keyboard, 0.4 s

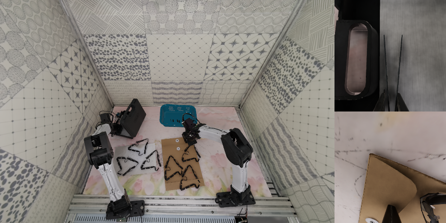R 129 896 479, -19 96 21, 39 28 -88, 0. L -371 884 589, 16 81 56, 96 0 -28, 14. Camera 915, -1 76 65, 100 1 0

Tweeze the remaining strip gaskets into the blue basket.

L> x14
